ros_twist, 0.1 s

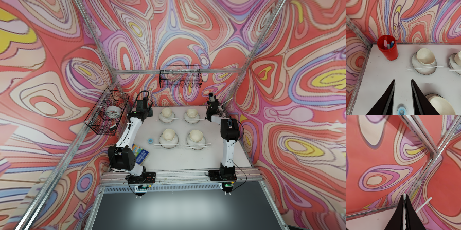R 629 -357 253, 87 -45 19, -49 -75 45, 3. L 447 271 264, 77 0 -64, 1 -100 1, 30. Camera -125 76 882, 64 -2 -76, -3 -100 0

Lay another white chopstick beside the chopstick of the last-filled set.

right_twist: {linear: {x: -0.054, y: -0.012, z: 0.176}, angular: {x: 0.30, y: -0.17, z: 0.00}}
right_gripper: {position: 0.000}
left_twist: {linear: {x: 0.000, y: 0.000, z: 0.000}, angular: {x: 0.00, y: 0.00, z: 0.00}}
left_gripper: {position: 0.030}
